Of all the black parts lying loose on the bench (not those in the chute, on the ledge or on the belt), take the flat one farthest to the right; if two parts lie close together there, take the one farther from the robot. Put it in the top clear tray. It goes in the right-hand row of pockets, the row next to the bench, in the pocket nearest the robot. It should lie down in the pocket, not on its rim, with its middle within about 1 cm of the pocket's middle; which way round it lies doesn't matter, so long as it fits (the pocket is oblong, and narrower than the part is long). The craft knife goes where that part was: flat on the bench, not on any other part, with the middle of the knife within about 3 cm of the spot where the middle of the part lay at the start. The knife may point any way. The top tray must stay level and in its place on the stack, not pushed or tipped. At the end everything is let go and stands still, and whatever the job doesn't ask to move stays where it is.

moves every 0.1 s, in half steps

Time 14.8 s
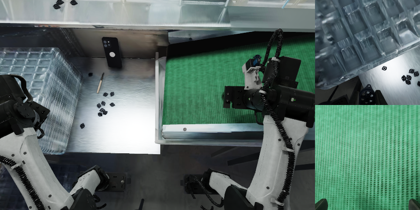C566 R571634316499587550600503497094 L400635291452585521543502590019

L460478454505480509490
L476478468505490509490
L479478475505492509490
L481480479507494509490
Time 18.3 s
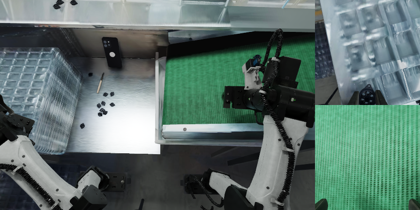C566 R571634316499587550600503497094 L387640281445583513526503596019

L498504502
hold
L500504500
L502504500
L502506500
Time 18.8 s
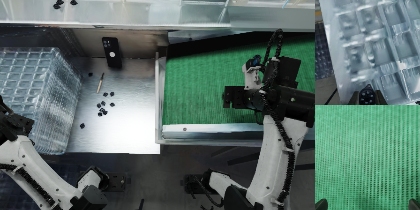C566 R571634316499587550600503497094 L387640281445582513527502596019

L502504500
hold
hold
hold
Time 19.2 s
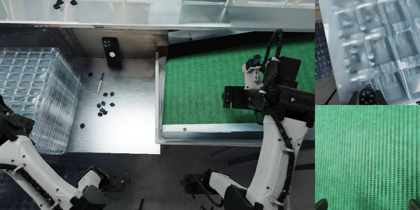C566 R571634316499587550600503497094 L387641281445583513527502596019

L500500500502498498514
L500500500502498498514
L500500500500498500510
hold
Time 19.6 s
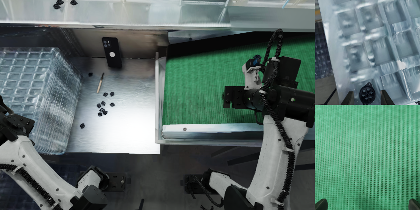C566 R571634316499587550600503497094 L387641281446583514527502596031

hold
hold
hold
hold
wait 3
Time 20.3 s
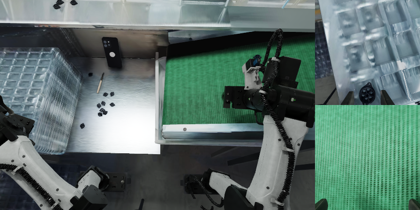C566 R571634316499587550600503497094 L387641281446583514526501597031

hold
hold
hold
hold
hold
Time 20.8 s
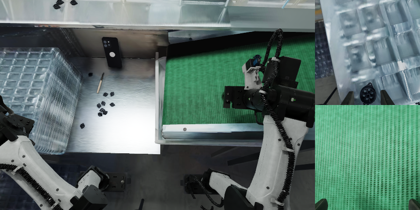C566 R571634316499587550600503497094 L387641281445583513526502597031

hold
hold
L509478509500502498500
L518454519
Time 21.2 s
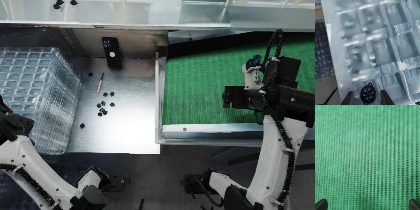C566 R571634316499587550600503497094 L387639282445582514526501597031

L537454539500514498500
L556474550497522495500
L570500550491526493500
L548506531491518493500
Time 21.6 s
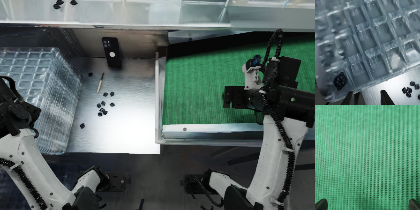C566 R571634316499587550600503497094 L394634292447582522539500592031

L544506530493516495500
L547504537492518497500
L563504555494524497500
L547504541494518497500
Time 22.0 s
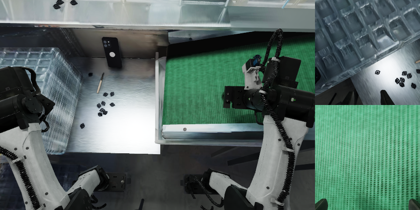C566 R571634316499587550600503497094 L403634300451583528551501586031

L543506540494516497500
L544506545494518497500
L556506558494526497500
L543508542494520499500
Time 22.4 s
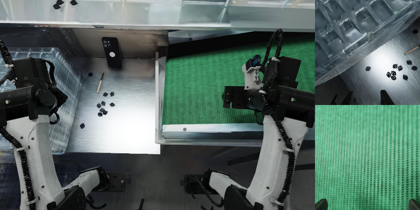C566 R571634316499587550600503497094 L410635308456584532561502579031

L536512545494520499500
L535518555496524499500
L542524573498530500500
L532516561500524500500
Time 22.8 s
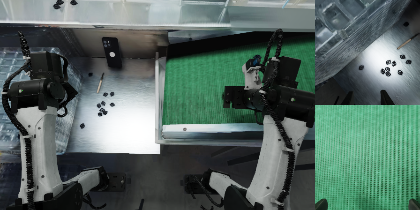C566 R571634316499587550600503497094 L415638315459584535569504573031

L527526564500528498500
L527540570498532498500
L535554584497540495500
L533548567495534495500
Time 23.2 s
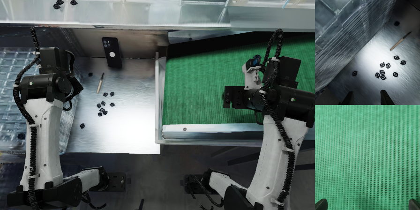C566 R571634316499587550600503497094 L417642324462584538576505565031

L529552569497536495500
L525556570499538494500
L525570580499542494500
L521560568499536494500
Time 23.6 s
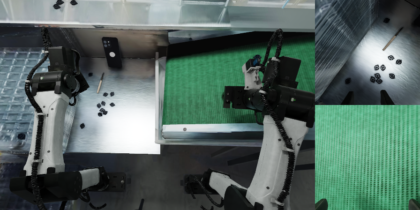C566 R571634316499587550600503497094 L419650332468585541584505554031

L519560569499536494500
L516558573501538494500
L513570581501542494500
L511564564499534494500
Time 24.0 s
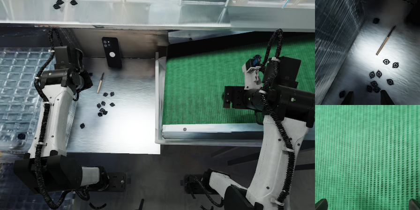C566 R571634316499587550600503497094 L420658341474586544591506542031

L512564562501536494500
L513562566503536494500
L512574572501540494500
L512566560501534494500
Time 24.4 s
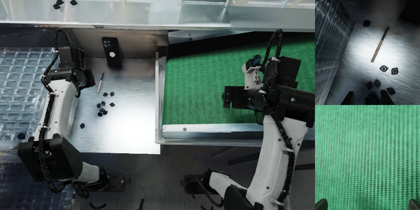C566 R571634316499587550600503497094 L420667350480587546595506530031

L512570556501536494500
L513570554501538492500
L514582560501540492500
L513572548501536492500
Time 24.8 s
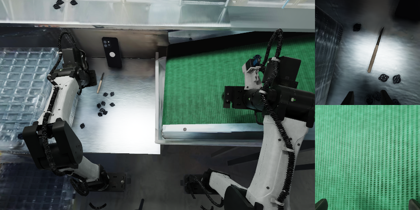C566 R571634316499587550600503497094 L420677357487587547598505517031

L516574543501538492500
L515570540503538492500
L513574540503538492500
L514574532501534492500
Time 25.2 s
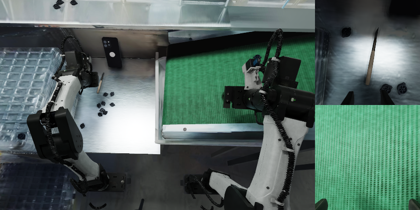C566 R571634316499587550600503497094 L420686362494588548600505504031

L515556524501530492500
L515546520503526492500
L514540516503524492500
L512542514501522492500
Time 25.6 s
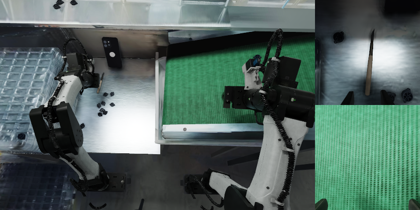C566 R571634316499587550600503497094 L420691365498587549600505496031

L513544510499520492500
L513544508497518492500
L513540506499516492500
L513538508499516492500
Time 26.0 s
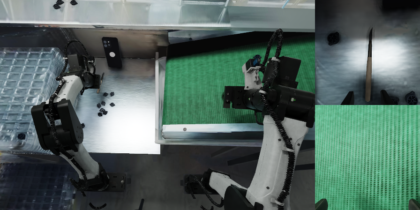C566 R571634316499587550600503497094 L420694366500588548600505492031

L511536508499516492500
L512534504499514492500
L512528502499512490500
L512520502501512490500
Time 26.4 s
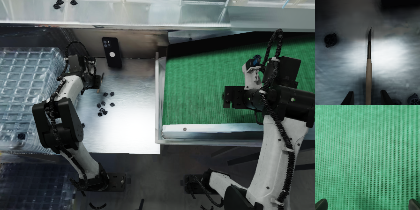C566 R571634316499587550600503497094 L420696367501588548599505490031

L512520502499510490500
L512522500499510492500
L512522500499510492500
L510520499499508492500
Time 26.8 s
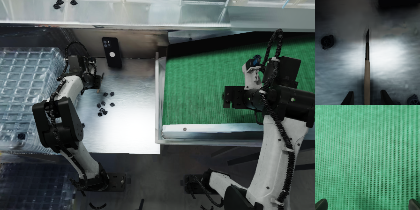C566 R571634316499587550600503497094 L421697368504587548599503487031

L506514497499506494500
L506508499
L504502501
hold
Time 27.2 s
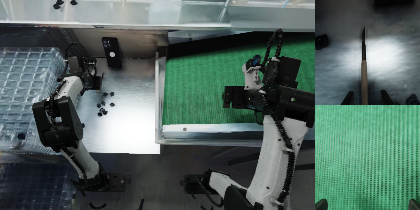C566 R571634316499587550600503497094 L421699367507587548599501485031

hold
hold
L499516508
L498526516
L497532520
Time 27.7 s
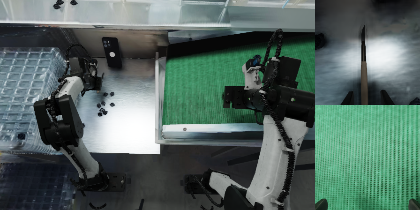C566 R571634316499587550600503497094 L421703368507588547599500485031

L497522522
L497508524
L496500526508498503500
L496498526508498503500
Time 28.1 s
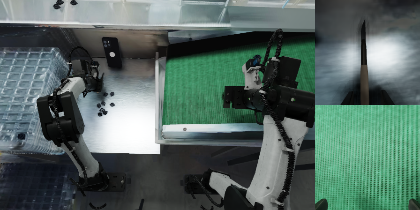C566 R571634316499587550600503497094 L421707368507589546599499485031

L495500523506498503500
L495502522
L495502520
L495496520
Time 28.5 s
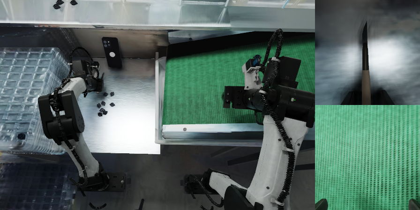C566 R571634316499587550600503497094 L421709370507588547599500485031

L496496516
L496496514
L496496512
L497496510
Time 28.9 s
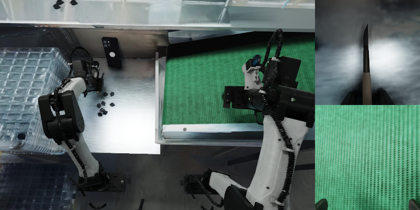C566 R571634316499587550600503497094 L421709370507588548599500485031

L495496509
L495496507
L495496505
L498496502
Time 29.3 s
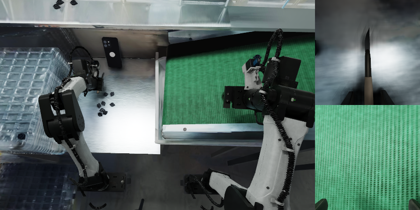C566 R571634316499587550600503497094 L421709372507587548599500485031

L496496499
L496496499
L496496499
L498496498
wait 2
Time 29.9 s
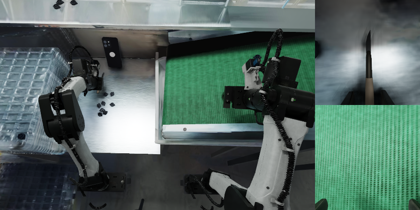C566 R571634316499587550600503497094 L420709372507587548599500486031

hold
hold
hold
hold
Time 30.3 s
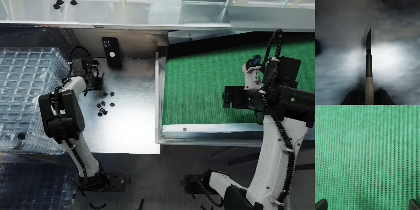C566 R571634316499587550600503497094 L420709372506588548599500486031

hold
hold
L500498500500500500469
L500498500500500500469
L500498500500500500488
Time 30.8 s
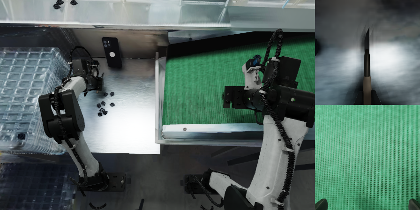C566 R571634316499587550600503497094 L420709372506588548599500486009

L500498500502500500492
L500498500500500500492
L500498500500500500492
L504472501
L506446501
L542424500
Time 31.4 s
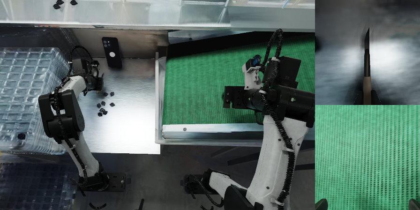C566 R571634316499587550600503497094 L421708371506589545599500487009

L580402503
L604412504508500501492
L606434505508498499492
L591460501506494499492
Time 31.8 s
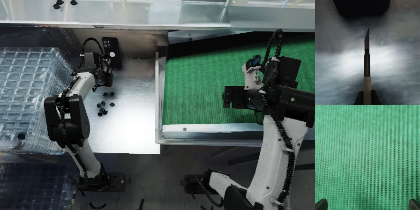C566 R571634316499587550600503497094 L437698372508588547599500484009

L551480497502492500492
L551484495502492500492
L559482496504494503492
L579482495504496501492
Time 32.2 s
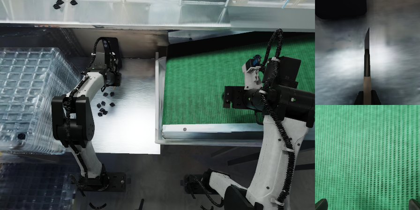C566 R571634316499587550600503497094 L445698371507589546599500486009

L563482497
L561482496504494501492
L561484498506492501492
L573484500506492503492
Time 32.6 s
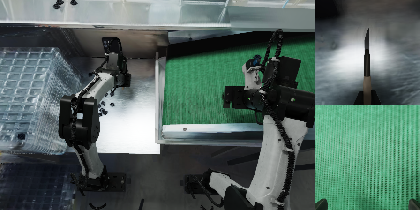C566 R571634316499587550600503497094 L459698370506589546599500486009

L562484503506496501492
L560494506506496501492
L555506510506494501492
L559518510504494501492
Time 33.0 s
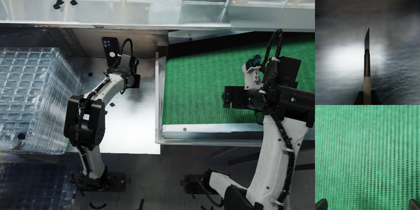C566 R571634316499587550600503497094 L469697368506588546599500486009

L555522512504496501492
L544532514
L530534518506494501492
L525532522506494501492
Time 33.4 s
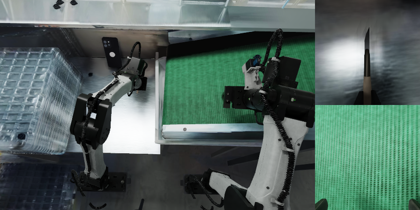C566 R571634316499587550600503497094 L476701367506589545599500486009

L527526522508496501492
L521524521508498501492
L517522523510498499492
L513522524508498499492
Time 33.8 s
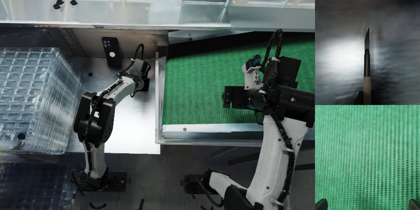C566 R571634316499587550600503497094 L478704368505589545599501487009

L511526520508498499492
L512532516
L512530514
L511528510
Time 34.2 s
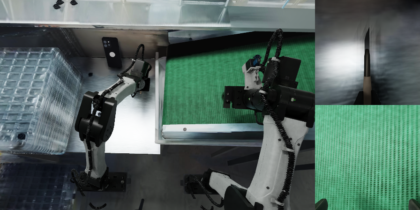C566 R571634316499587550600503497094 L479705369506588547599500488009

L507526507
L505524507
L503526505
L503526505
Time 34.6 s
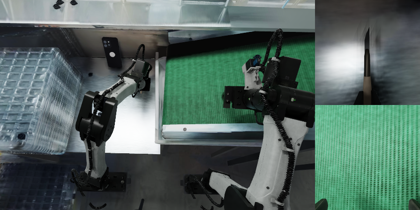C566 R571634316499587550600503497094 L480705370506588548599500488009

L502524502
L502514500
hold
hold
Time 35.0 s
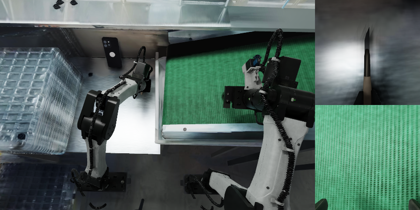C566 R571634316499587550600503497094 L480708370505588548599501488009

hold
hold
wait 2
L498500498498500502514
L498500498498500502506
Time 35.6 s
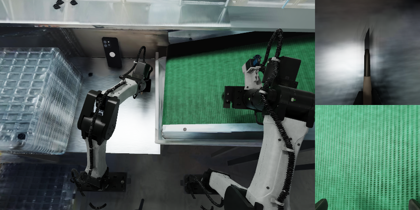C566 R571634316499587550600503497094 L480708370505587548599501488014

hold
hold
hold
hold
hold
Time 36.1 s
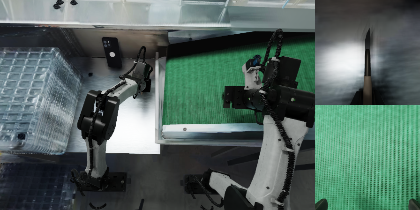C566 R571634316499587550600503497094 L480708370505587548599501488015

L500500498498500500513
L500498500500500500513
L502498502500500500508
hold
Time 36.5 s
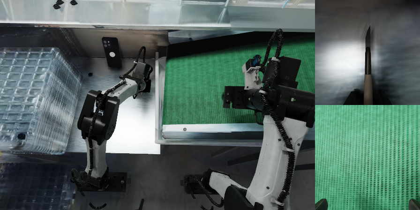C566 R571634316499587550600503497094 L480709369505588548599501488027

L502498502
L501498504
L498472498
L497446492
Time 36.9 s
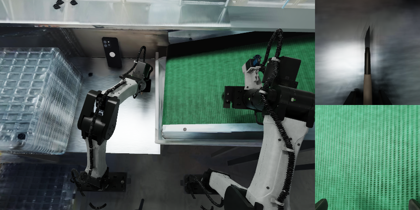C566 R571634316499587550600503497094 L480708369504588547599502488027

L488412468
L481376449
L478360442508500497500
L474372438508500497500
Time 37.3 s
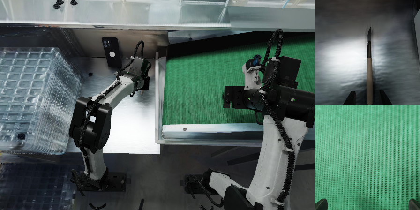C566 R571634316499587550600503497094 L478696365505588547599501488027

L479428449
L483478459
L488500470494500503500
L491500477
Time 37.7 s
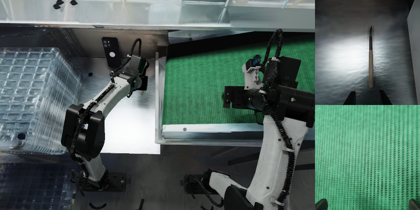C566 R571634316499587550600503497094 L477688361505587548599501488027

L492494483
L494492485
L494490487
L497486494
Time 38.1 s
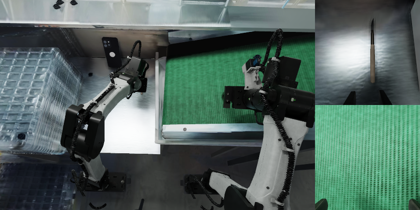C566 R571634316499587550600503497094 L476689359504589546599502488027

L500482500
L500488502
L500496502
hold
